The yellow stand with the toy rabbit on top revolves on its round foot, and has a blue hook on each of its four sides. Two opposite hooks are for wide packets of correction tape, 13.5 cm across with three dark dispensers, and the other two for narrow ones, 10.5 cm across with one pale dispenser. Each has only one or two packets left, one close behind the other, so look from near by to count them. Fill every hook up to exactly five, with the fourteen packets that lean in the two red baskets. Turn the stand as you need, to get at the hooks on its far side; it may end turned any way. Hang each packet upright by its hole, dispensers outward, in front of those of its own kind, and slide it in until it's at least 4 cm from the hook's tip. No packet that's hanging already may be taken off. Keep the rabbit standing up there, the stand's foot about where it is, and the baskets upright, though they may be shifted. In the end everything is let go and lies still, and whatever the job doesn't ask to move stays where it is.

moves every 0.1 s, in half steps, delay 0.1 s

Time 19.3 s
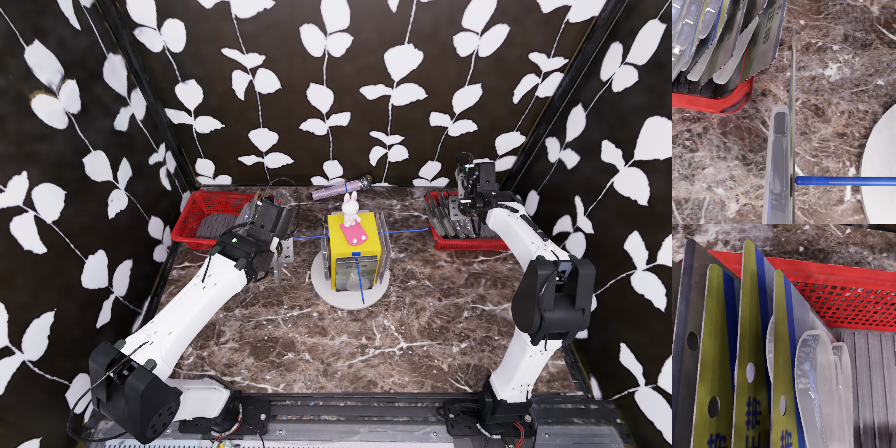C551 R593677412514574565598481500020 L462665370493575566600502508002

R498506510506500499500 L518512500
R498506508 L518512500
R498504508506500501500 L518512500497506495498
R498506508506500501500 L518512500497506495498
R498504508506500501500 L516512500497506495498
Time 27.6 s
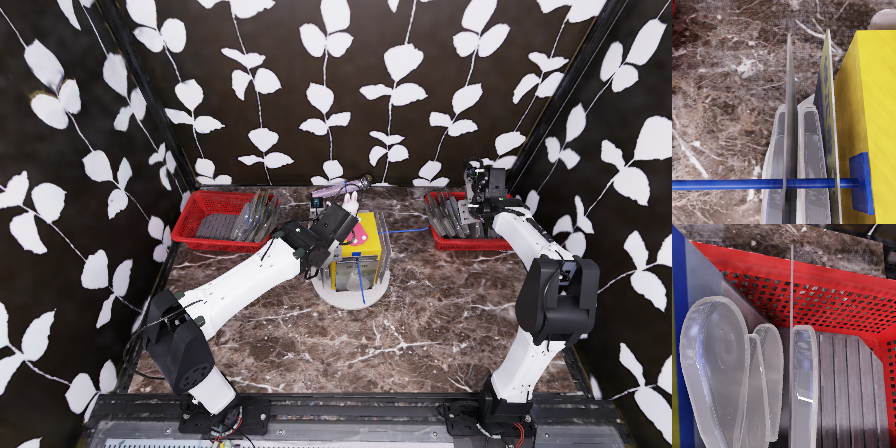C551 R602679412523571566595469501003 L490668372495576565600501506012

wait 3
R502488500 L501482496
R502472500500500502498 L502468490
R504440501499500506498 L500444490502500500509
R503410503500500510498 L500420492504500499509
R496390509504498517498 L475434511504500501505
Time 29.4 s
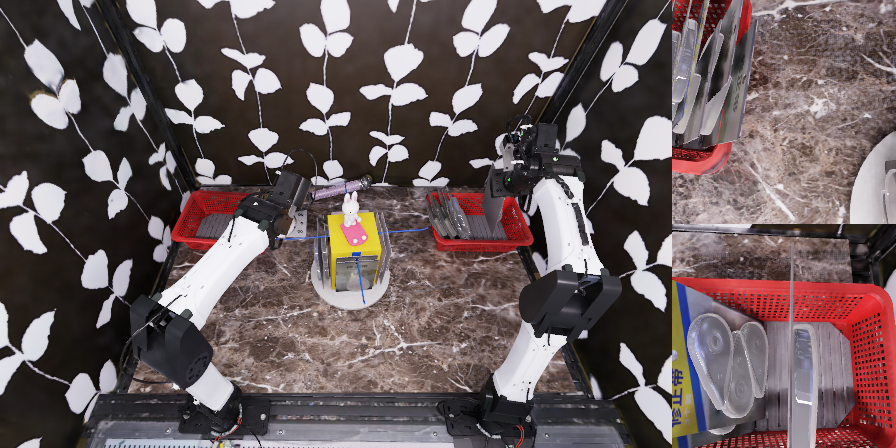C551 R609651401513580558599487495003 L465660386491577563599510502020

R450444448519488523498 L461484553509514504500
R449452445520486521498 L464494560507516504500
R451468436516486522498 L453502571507514506500
R453466461518486520498 L461498563507512504500
R453464463520486519498 L469498565509512504500
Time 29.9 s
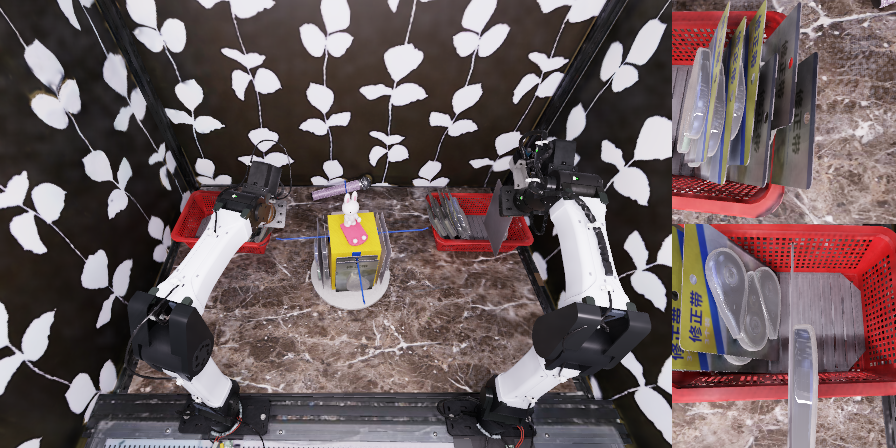C551 R608648385510580559599492494003 L453664394490577563599514498020

R450468458519484517498 L470496569514514503500
R449472443516484518498 L457500581514512503500
R453466461519486517498 L466496568514510503500
R431474468517482516498 L473498566514510503500
R410490474515478516498 L477494565514512503500
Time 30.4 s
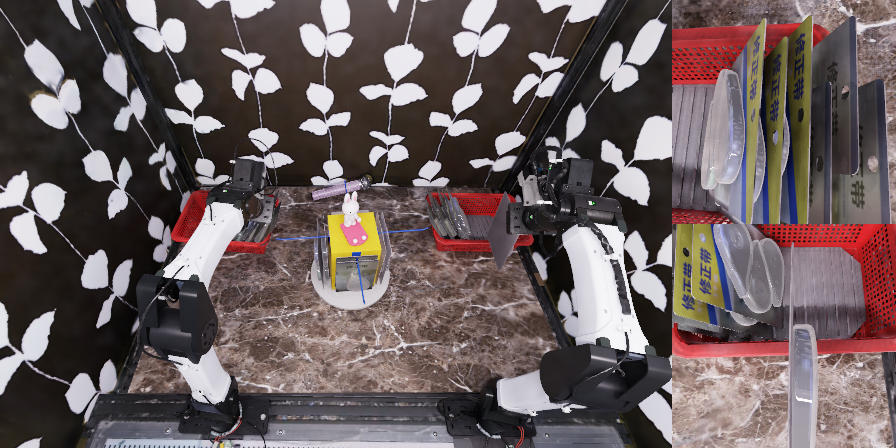C551 R606646372510579561600493493003 L446669403491577563598517494020

R396502470513476515498 L470498569514512503500
R387504485517482514498 L469498565514508503500
R389504500521488515498 L477496556514508503500
R400506515521494515498 L487486550514508501500
R405512522523498515498 L493478541514506501500
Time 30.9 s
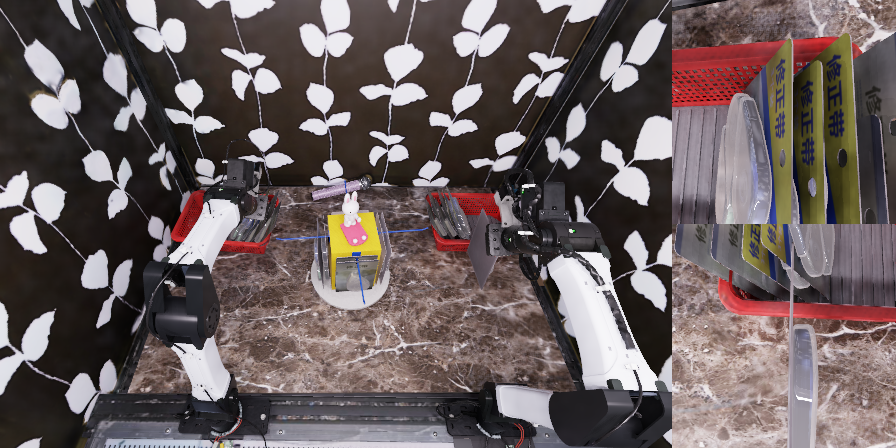C551 R590654364504580560600494502003 L440674411491577564598519491020

R410512527525502516498 L496474534512504501500
R418504527525500518498 L498472526512504501500
R428492537525502518498 L499474524513502499500
R437484543525500518498 L499476522511502498500
R438484546523498517498 L500478520511502498500
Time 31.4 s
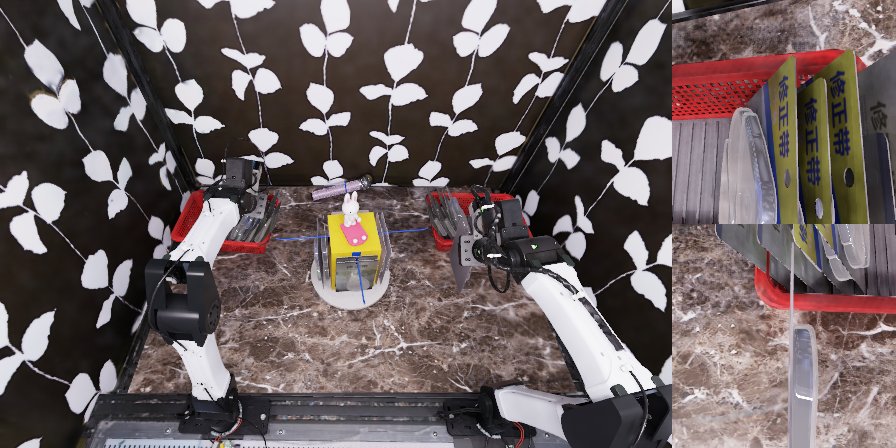C551 R580661366507577563600493498003 L440674413492575565598519490020

R441490542516496518498 L498480518508502500500
R445492537514494518498 L497486514
R447492533513494517498 L498494508
R448490531513492517498
R447490533511492517498
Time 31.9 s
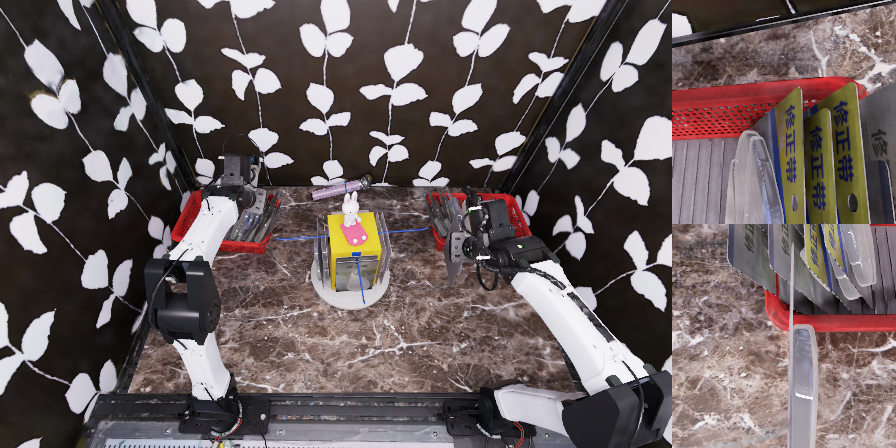C551 R578663369508575566600494495003 L440671415493572569598519490020

R445490533511490517498
R445490533511490515498
R448484529513490515498
R451482526513490515498
R454480520511490517498
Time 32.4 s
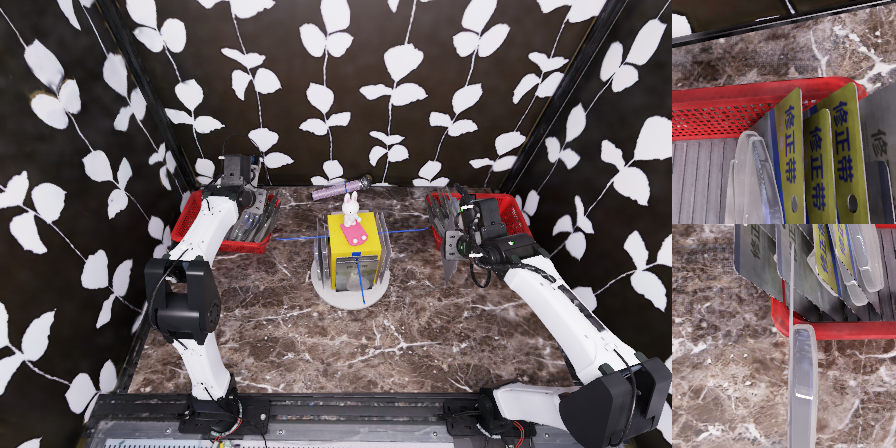C551 R576664371509575566600494494003 L440671415493572569598519490020

R457482519511488517498
R455482519509488516498
R455482519509488516498
R460484516509488514498
R469484511508492512498
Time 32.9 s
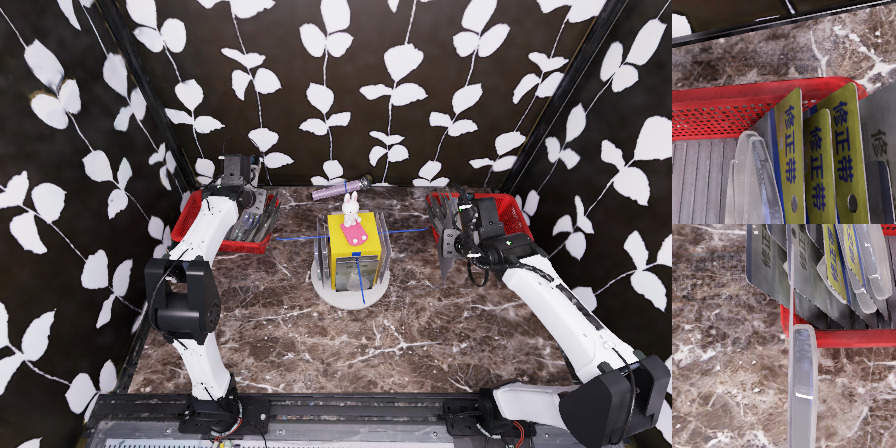C551 R573664373505574567600497496003 L440671415493572568598519490020

R480484508506494510498
R489488504503496505498
R495490503
R500492502
hold
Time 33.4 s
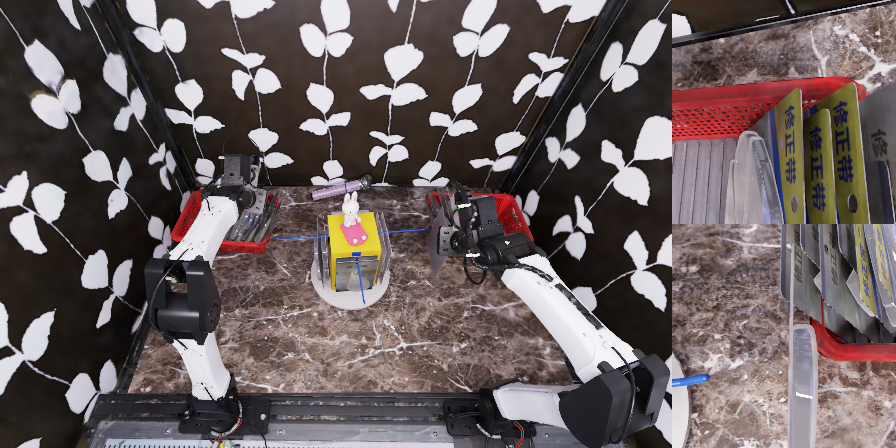C551 R570662374500572569600501499003 L440671415493572568598519490020

hold
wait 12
R490508506498498500498 L497506497
R478512514496494499498 L493514496
R469516518494490499498 L493522496
R465514517496488499498 L495526497
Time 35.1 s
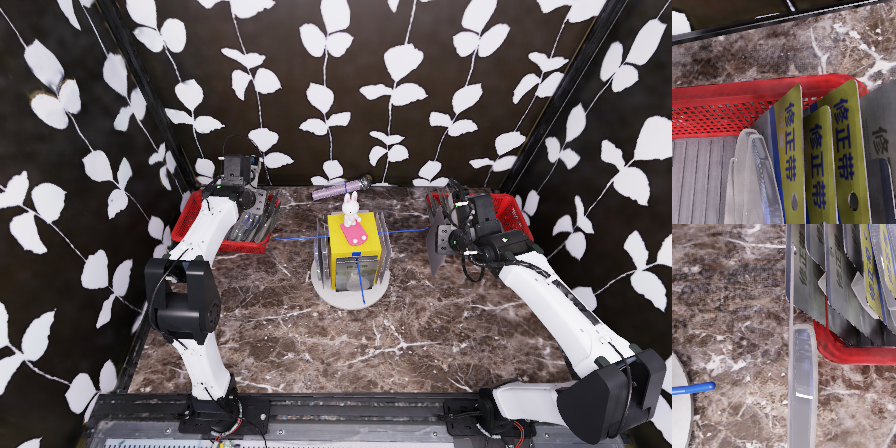C551 R569664376499574568600501500003 L439673414492574567598519490020

R470510514498490500498 L498518500
R478504507500492500498 L500514502
R484498507502494500498 L500512502
R489494504503494503498 L500512502
R491494504 L500506502
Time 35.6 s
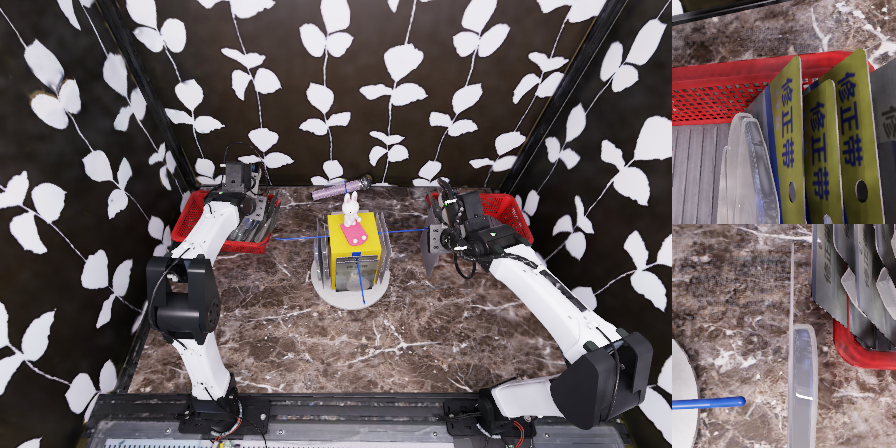C551 R566665377498575566600499503003 L439678414492575566598519490020

R491494504 L500504502506500499500
R491494504 L500506502
R491496502 L500506502
R493496503
R496498501 L500494502
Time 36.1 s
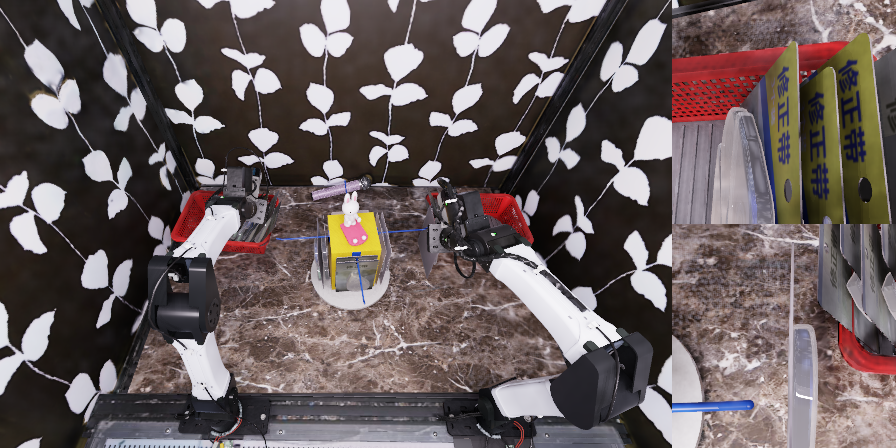C551 R565665378496574567600500505003 L439680414492574567598519490020

L500496500
hold
L500494500
L500492498
L502492498
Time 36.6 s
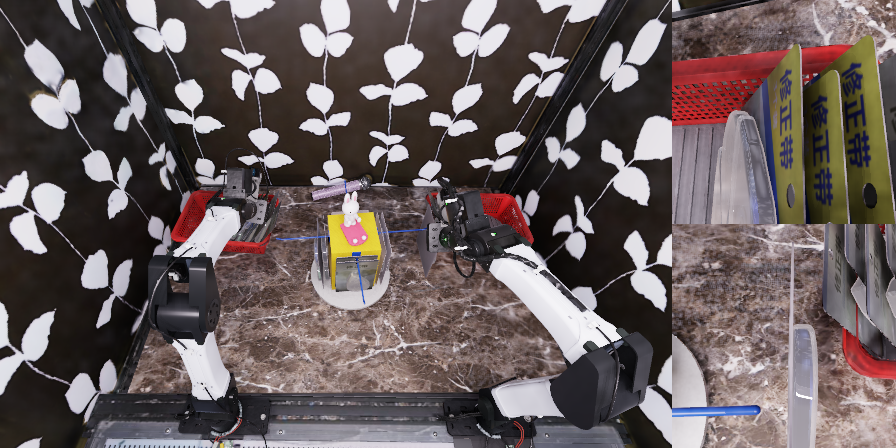C551 R565665378496574567600501505003 L438681414492573568598519491020

L502492498
L503492497
L501492496
L502492498
L502492500
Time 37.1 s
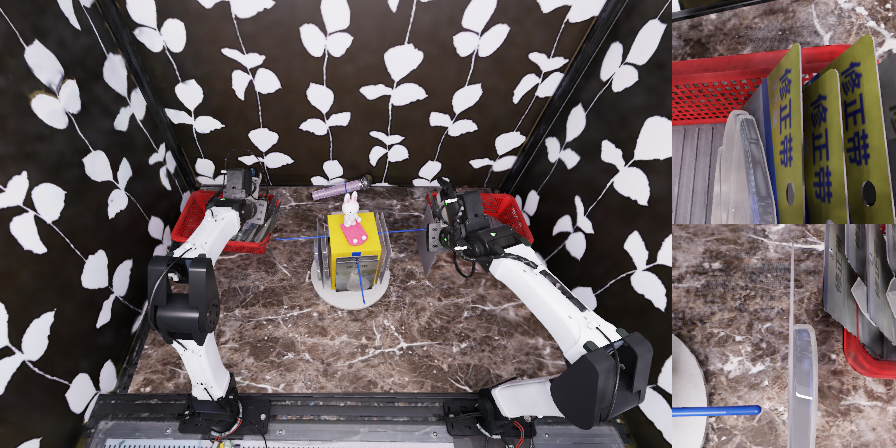C551 R565665378496574567600501506003 L439681414492573568598519490020

L500496500
L500496500
L500496500
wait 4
R497504497498500498498 L492498500499500504500
R492508498497498497498 L484498500499500506500
R488510497 L469498499497498512500
R490514500497498497498 L457498499499498514500
R490516500495498497498 L449496501498498518500
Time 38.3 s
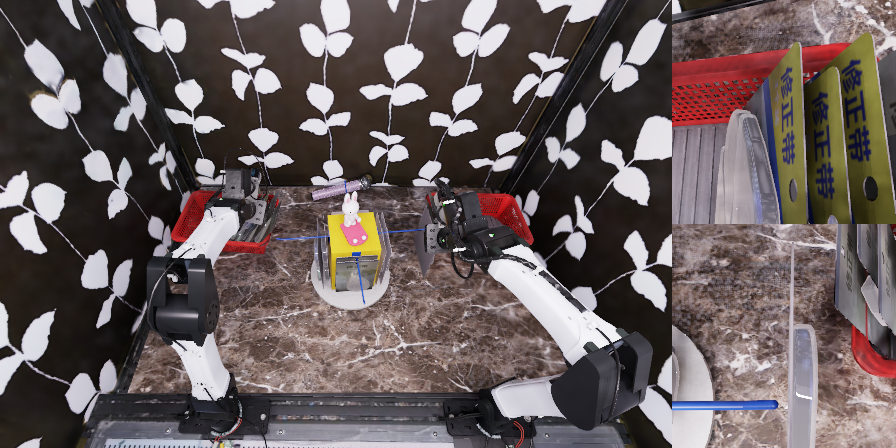C551 R562665377494574567600501508003 L437681414491573568597521489020

R492518500495498497498 L447494500500498518500
R491518502495498497498 L457496501498498516500
R487520501492498498498 L465496500499496514500
R482524500492496498498 L469496501499496512500
R484522500492496498498 L475496501500496510480
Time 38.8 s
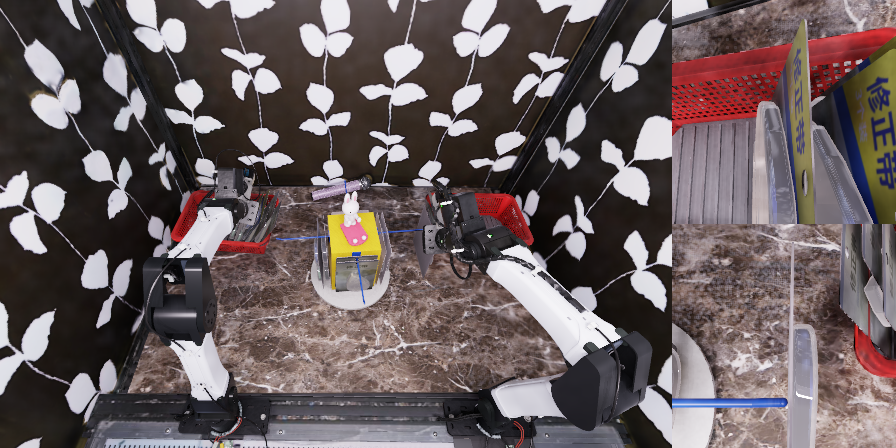C551 R562665377496574567600499508003 L431680413487573567595528489020

R485522501492496500498 L477496501500496508480
R485522501492496500498 L481496502501496506494
R485522501492496500498 L492502500
R485522501492496500498 L494502501
R485520501491496502498 L494502501
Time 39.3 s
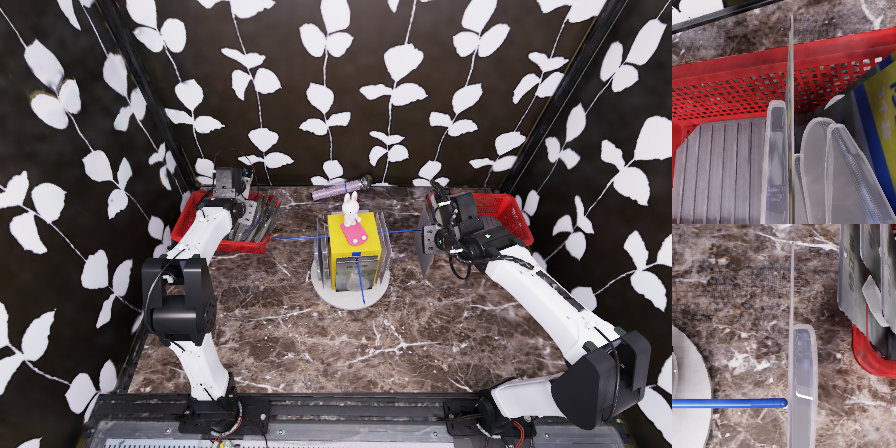C551 R562666377497574567600498507003 L429680413484572567595531490003

R486516499493496503498 L493502503
R490508498 L494502501
R504498501 L494502501
R510496502 L496502501
R510496502 L496496501
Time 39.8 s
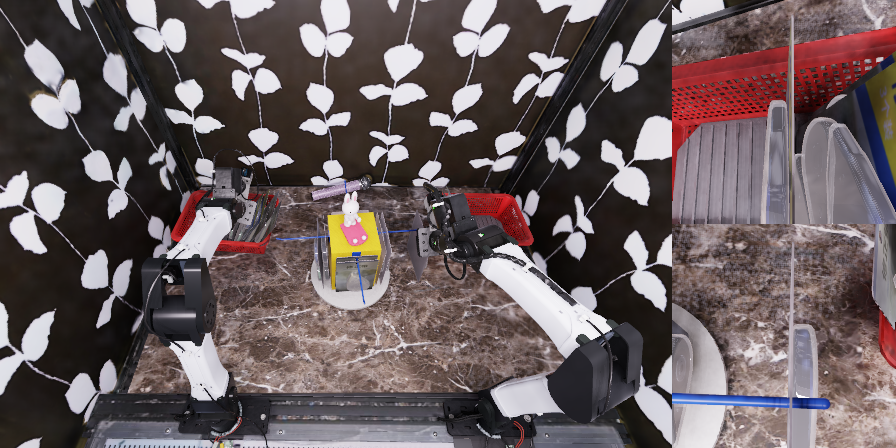C551 R559668377493576564599500512003 L429679413483572567594531490003

R510496502 L496492501
R508496502 L496486501
R506496501 L497482503
R506494501 L499480504
R506494501 L501482506
R504494501 L503486507
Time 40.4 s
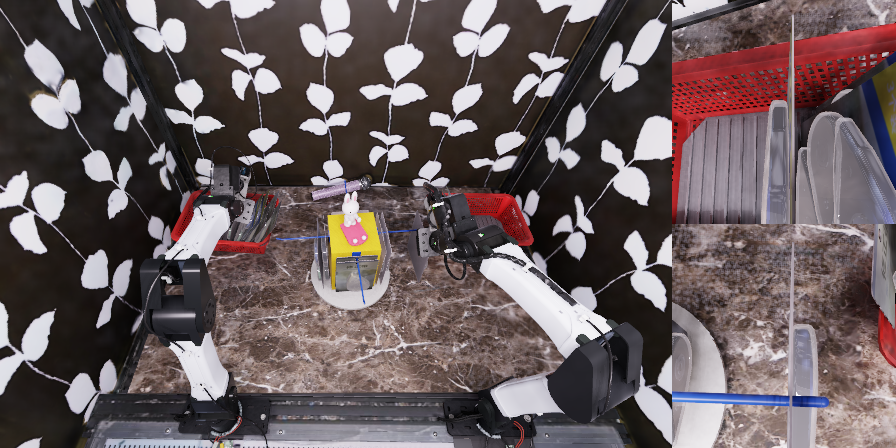C551 R559668377493577564599499511003 L428678413483573566595531490003

R504494501 L502488509
R502494500 L502486509
R502494500 L502486511
R500494500 L502486511
R500496500 L502488509
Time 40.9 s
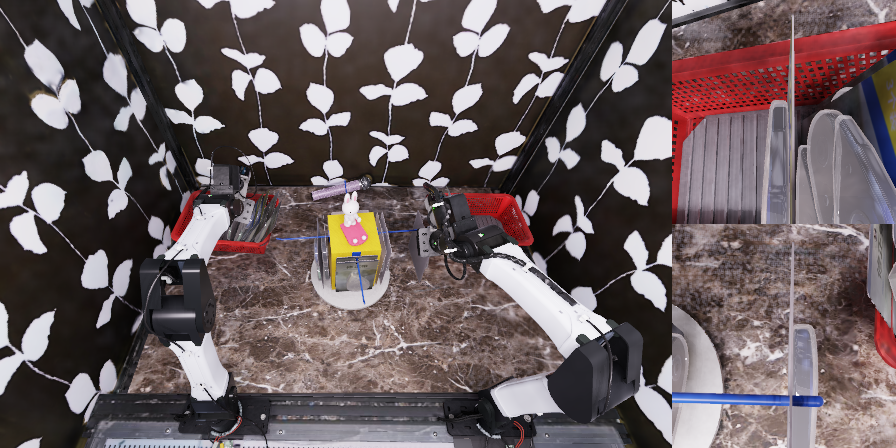C551 R559668377494577564599499511003 L428678413483573566595531490003

R500496500 L503492507
R500496500 L501496506
R500496500 L503496505
R500496500 L503496505
R500496500 L501498504
L503500503
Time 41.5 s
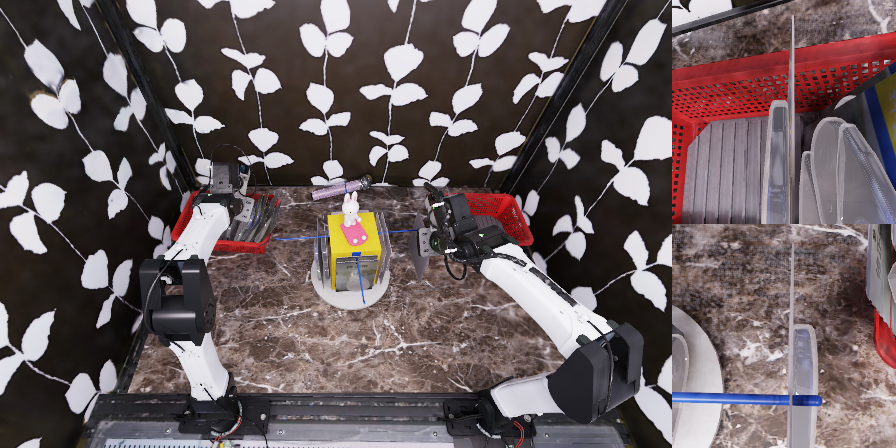C551 R559668376494576564599499511003 L428677413483573567594531490003

L502500502
hold
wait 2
R487502501 L500490498498502498498
R475502503502502500498 L499478496499500496498
R456502502 L500460492498500491498
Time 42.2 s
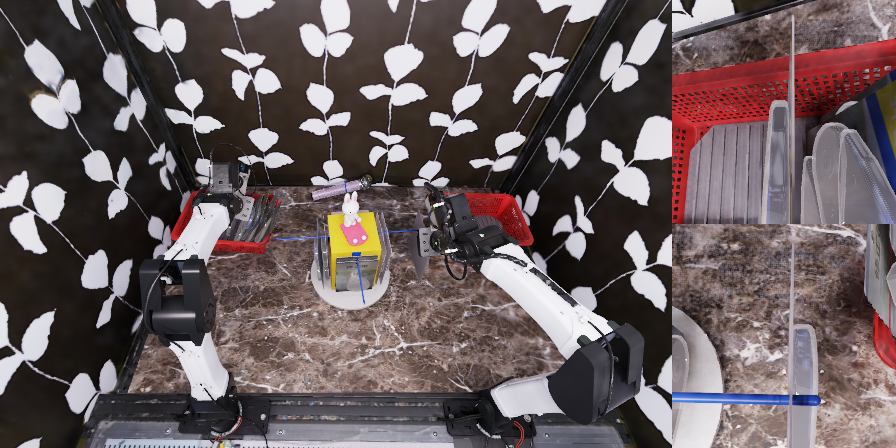C551 R559668377494576565600499509003 L428674414483571568594532491003

R440506501 L499454487496502489498
R422506501 L498442481494502482498
R412506501 L497436477491500477498
R426504502 L500430473488500473498
R436506502 L504436472486500470498
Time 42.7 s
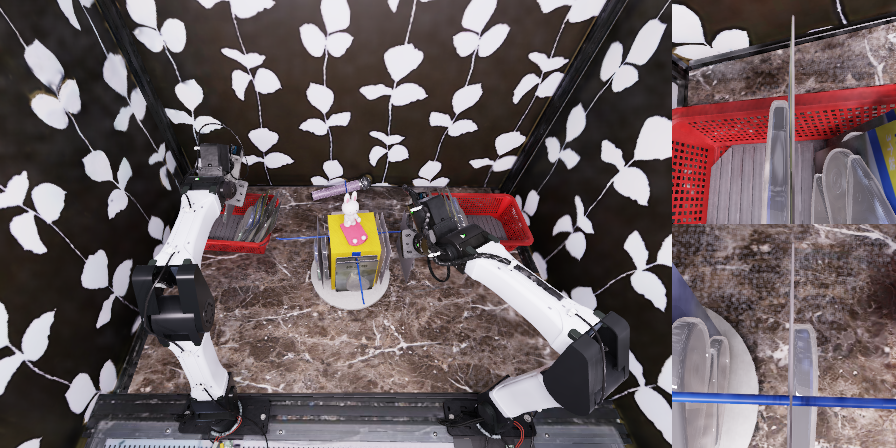C551 R546668375493576565599499511003 L427656415487569572596526492003

R454506502 L507472471481500473498
R462506504 L508498448476500472498
R465508502 L508508428474500470498
R469508503 L505510431478500472498
R477508503502502498514 L504496419485500474498
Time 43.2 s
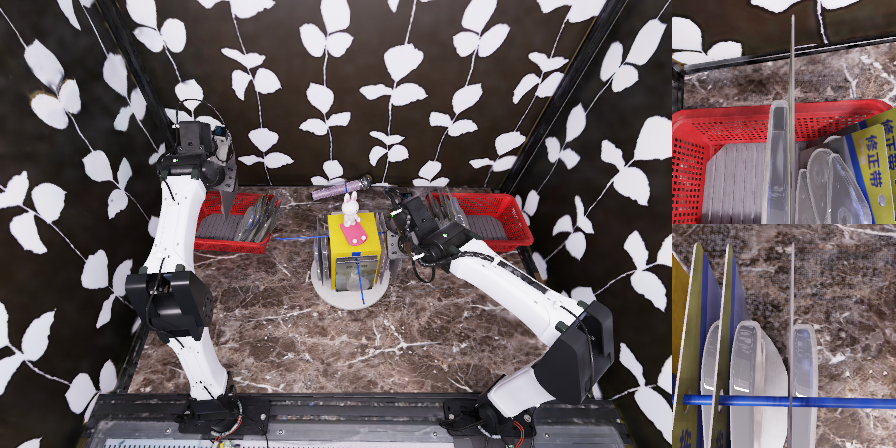C551 R540668375494576565600500509003 L427648410496574567599514491003

R487508505502502498509 L507476403493500478498
R490508506500502498506 L510472412496502481498
R491512502 L509482406496502483498
R492514500 L507502405493502484498
R494520499495498495500 L507522413489500485498
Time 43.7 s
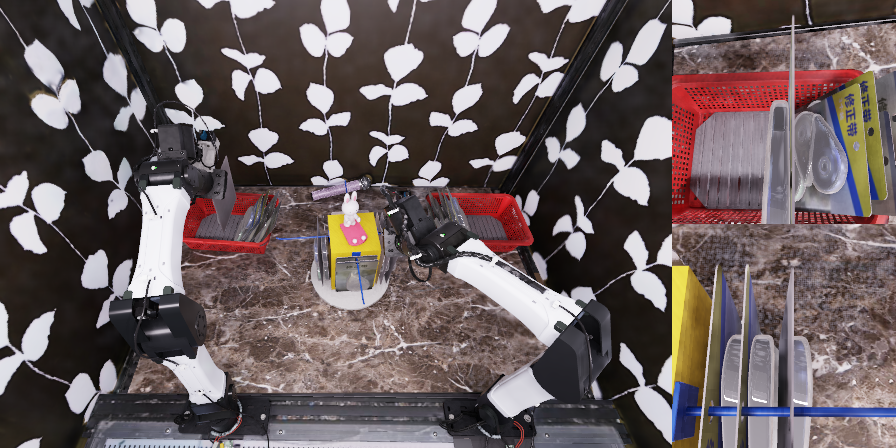C551 R539666376494574567600501508012 L426642396501574568599507491003

R497508493495498495500 L506518411490502488498
R498492489 L506510409494502488498
R499486487 L507510415494502488498
R504474484495500497508 L516510411496502491498
R508466483493500494508 L526514410496502491498
